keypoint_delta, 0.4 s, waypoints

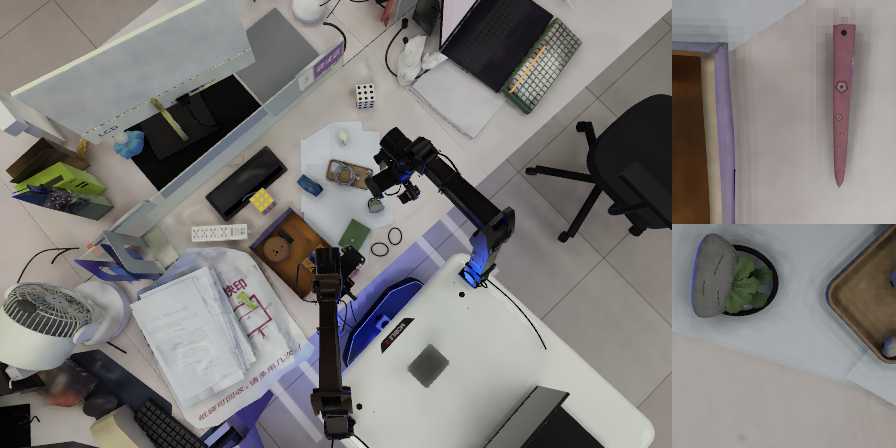R 165 1139 273, -15 99 -9, -52 0 85, 87. L 1 1178 1, 8 99 11, 73 1 -68, 41. Camera 1279, 0 99 13, 100 0 0

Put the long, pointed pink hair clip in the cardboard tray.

R500500500503500496498500504 L527520471504498518507497508
